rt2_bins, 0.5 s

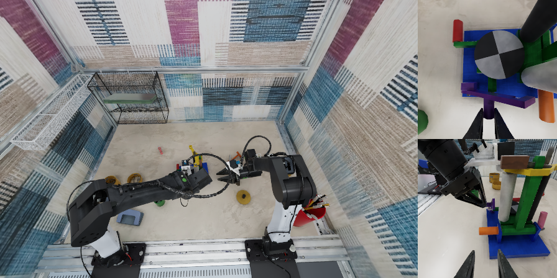R 285 -113 92, -8 99 -15, 100 8 -2, 25. L 261 40 70, 51 11 -86, 13 -99 -5, 12. Camera -45 -60 794, 62 -1 -78, -3 -100 -1

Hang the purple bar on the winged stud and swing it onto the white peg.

0 128 128 128 128 128 128 183 130 129 128 128 126 129 189
